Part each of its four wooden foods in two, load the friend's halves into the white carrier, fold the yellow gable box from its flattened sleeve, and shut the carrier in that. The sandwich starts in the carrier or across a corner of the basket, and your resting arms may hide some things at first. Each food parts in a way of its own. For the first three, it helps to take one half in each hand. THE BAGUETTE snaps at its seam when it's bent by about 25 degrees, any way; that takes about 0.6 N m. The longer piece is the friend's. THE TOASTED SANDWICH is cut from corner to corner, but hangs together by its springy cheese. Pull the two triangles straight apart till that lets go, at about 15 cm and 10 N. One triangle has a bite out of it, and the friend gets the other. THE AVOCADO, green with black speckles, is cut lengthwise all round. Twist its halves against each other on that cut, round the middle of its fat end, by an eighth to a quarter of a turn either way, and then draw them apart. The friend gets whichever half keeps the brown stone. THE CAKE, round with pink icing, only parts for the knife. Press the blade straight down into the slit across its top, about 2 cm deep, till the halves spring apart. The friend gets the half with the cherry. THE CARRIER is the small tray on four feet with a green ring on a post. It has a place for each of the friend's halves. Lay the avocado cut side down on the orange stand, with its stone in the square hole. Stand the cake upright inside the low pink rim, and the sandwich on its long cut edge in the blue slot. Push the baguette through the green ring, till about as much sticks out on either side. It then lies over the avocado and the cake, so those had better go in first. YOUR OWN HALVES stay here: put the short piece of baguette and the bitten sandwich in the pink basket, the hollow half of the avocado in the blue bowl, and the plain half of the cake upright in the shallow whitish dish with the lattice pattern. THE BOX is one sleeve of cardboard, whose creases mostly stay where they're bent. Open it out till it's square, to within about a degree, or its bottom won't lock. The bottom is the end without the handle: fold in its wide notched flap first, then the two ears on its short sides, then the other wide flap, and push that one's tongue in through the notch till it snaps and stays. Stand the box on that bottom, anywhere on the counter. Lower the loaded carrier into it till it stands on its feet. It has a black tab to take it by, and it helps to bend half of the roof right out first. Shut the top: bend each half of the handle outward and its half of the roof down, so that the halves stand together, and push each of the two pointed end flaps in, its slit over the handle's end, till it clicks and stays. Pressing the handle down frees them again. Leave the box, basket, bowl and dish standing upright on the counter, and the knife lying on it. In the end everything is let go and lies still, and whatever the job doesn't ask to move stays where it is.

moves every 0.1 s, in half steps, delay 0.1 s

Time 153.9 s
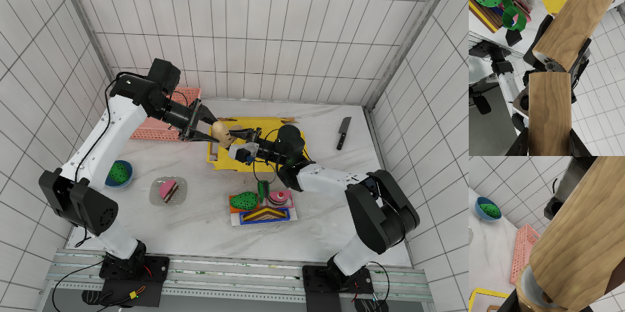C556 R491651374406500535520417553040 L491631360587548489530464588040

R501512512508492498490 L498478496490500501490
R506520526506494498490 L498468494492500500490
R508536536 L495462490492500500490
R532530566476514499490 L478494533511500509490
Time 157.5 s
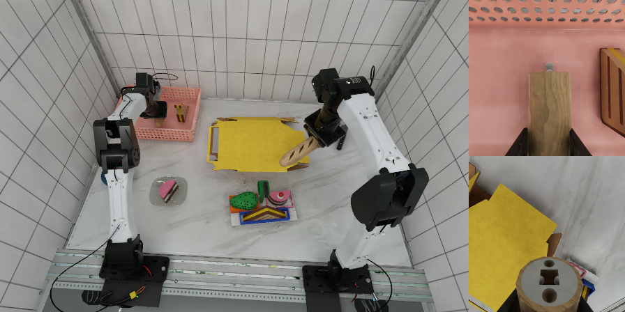C556 R564663376504599516551512415040 L422705447504586550600498495040

R547608379432580502490 L497534510
R523608382436564500490 L496530508
R503604390442546500490 L496528506
R490584408454528499490 L496528506
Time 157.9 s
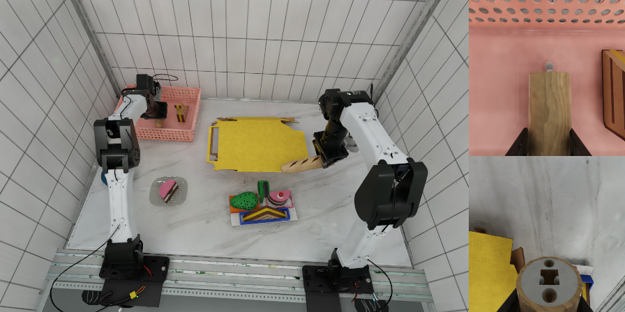C556 R570677366503600494519494402040 L422706447504586551600498495040

R491568422462518496490 L496528504
R494542436468510496490 L496528504
R500526442470506496490 L496528504
R506516442470504496490 L496528504
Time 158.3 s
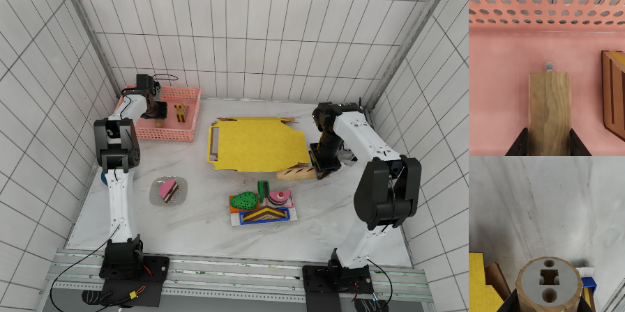C556 R568685362501599488511488401040 L422706447504586552600498495040

R508516437468504496490 L496528504
R510516435468502496490 L496528504
R510516435468502496490 L496528504
R510516435468502496490 L496528504
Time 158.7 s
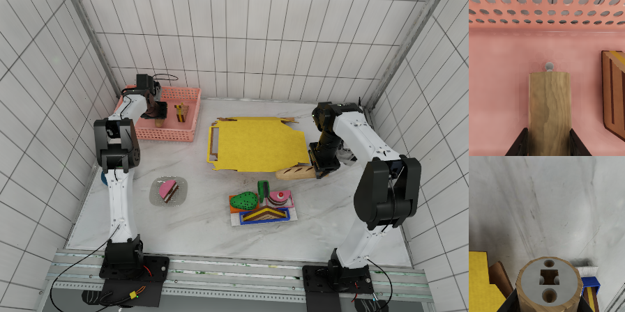C556 R567686363500599489510489401040 L422706448504586552600498495040

R510514433466502496490 L496524504
R510514433466502496490 L496512504
R510514433466502494490 L496498504
R512514433466502494490 L496498504
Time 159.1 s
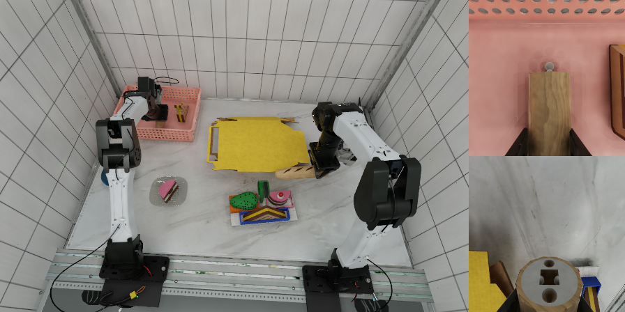C556 R567686363500599490510490401040 L422710447504586550600499494040

R512514433466502494490 L498498504
R512514433466502494490 L498498504
R512514433466502494490 L498498504
R512514433466502494490 L498498504
R510514435468502496490 L498498504
R511510443470500496490 L498498502
R509504455476500495490 L498498504
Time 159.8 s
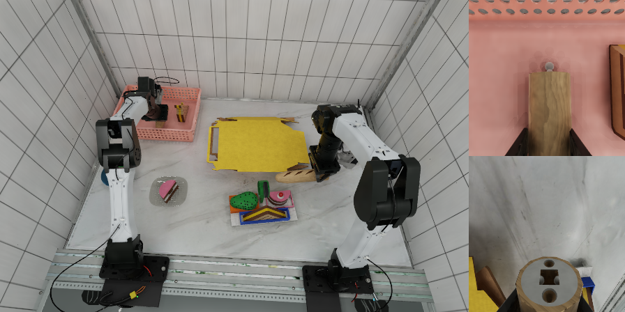C556 R568687360500599484509484402040 L422710448504586550600499494040

R508502463480500497490 L498498502
R506500466482500497490
R506500468482500497490
R506500468482500497490
R506500468482500497490
R506500468484500497490
R506500468484500497490
R506500468484500497490 L500498502502500502523
R506500468484500497490 L500498502500500500523
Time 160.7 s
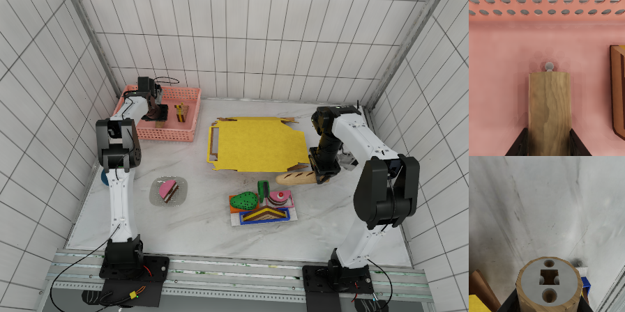C556 R568687358501598482509482402040 L421710448503586551600500494040

R508500469484500497490 L500498502500500500521
R506500472484500497490
R505500478488500497490
R505502484490500497490
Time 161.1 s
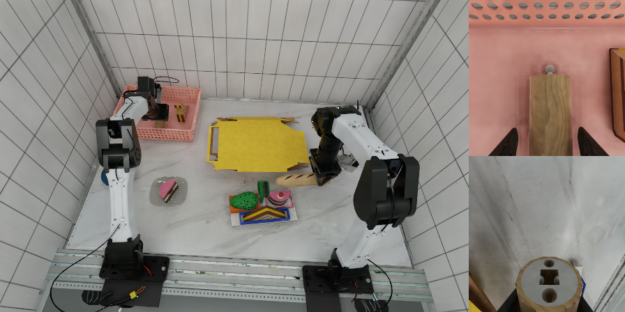C556 R568687357501598479509479403040 L421709448503586551600500494061

R497506486494500498490 L500476496
R491512487498500498490 L500452494
R485516487502500500490 L500412492498500502500
R480516493510500499490 L501382490498500506500
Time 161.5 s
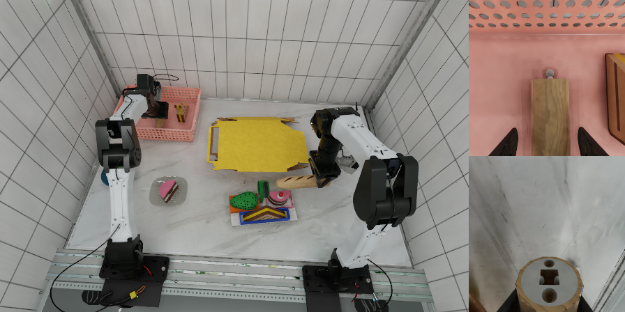C556 R568689355502597477508477403040 L421705449503585552600500494061

R476510501518500501490 L497362478499500524500
R476502505524500503490 L492356464501498542500
R483494509522500503490 L495366444498496558500
R489490511516502503490 L494352434502494568500
